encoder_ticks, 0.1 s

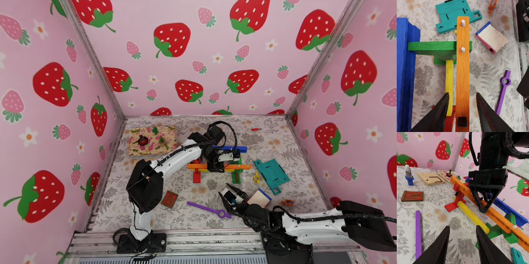R joints 77 63 10 37 39 -13, 172 -48 147, 79 57 -21, 60 -70 39, 48. L joints -44 111 96 -54 21 44, 283 -47 154, -1 -50 -87, -100 3 -1, 48. Camera -107 71 893, 63 -1 -78, -2 -100 0
2919,2768,2163,2473,2496,1898,48,1552,3310,3142,1432,2290,2554,48

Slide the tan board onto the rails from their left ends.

2919,2768,2163,2473,2496,1898,48,1553,3307,3144,1424,2292,2558,49
